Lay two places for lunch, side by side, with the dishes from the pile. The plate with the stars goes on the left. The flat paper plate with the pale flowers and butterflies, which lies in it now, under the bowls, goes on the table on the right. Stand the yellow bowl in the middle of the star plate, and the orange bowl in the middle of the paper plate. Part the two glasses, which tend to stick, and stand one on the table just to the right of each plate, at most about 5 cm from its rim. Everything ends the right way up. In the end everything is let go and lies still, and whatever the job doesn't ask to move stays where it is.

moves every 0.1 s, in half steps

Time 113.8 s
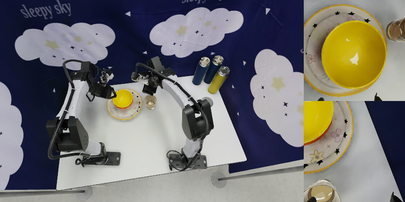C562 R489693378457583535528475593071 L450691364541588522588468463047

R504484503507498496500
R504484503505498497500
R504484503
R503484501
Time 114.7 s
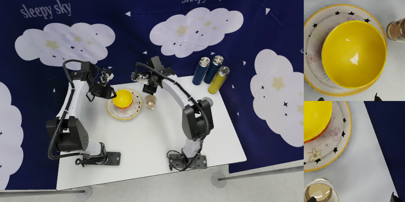C562 R489692378459584536527473593071 L450692364541588522587468463047

R500490500
R500490500
R502492499
R502492499
R502492499
R502492499
R502492499
R502492499
R502492499
R500492500
R500492500 L493520522
R500492500 L489540542
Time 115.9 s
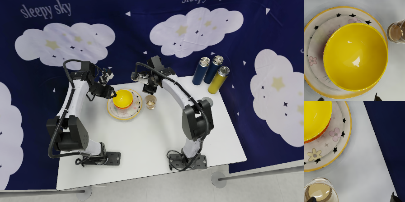C562 R489691378459584536527473593071 L450693366541588523588469463047

R500494500 L485556556
R500494500 L489542538
R502494499 L494546531
R500496500 L498552535
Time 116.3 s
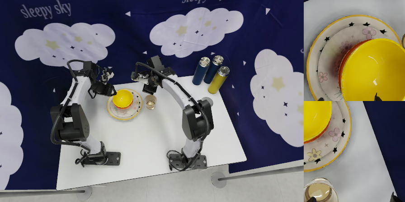C562 R489691378458583536527473593071 L448702374541588523588469463047

R500496500 L500552525
L512562505
L522564495
L527560488498502501500
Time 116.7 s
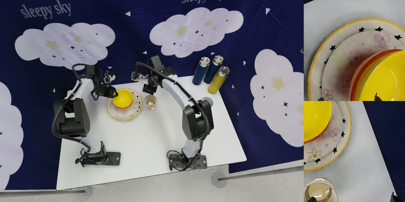C562 R489691378458583536527473593071 L448711377541588525588469463047

L528552485494502501500
L522530490
L513516495
L508506498498500501495
